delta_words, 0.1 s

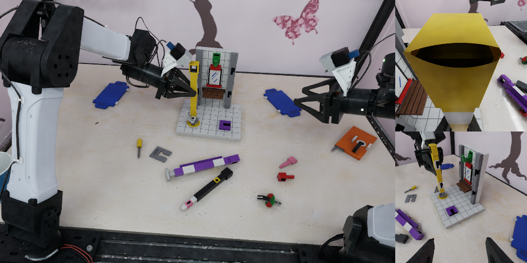R 266 350 497, -77 31 56, 59 0 80, 58. L -4 408 593, 93 33 -12, -13 0 -99, 18. Camera 543, 2 69 72, 100 -3 0

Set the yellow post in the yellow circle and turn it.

R right 0 tipaway 0 open 1 L left 1 down 8 away 2 tipleft 1 close 18
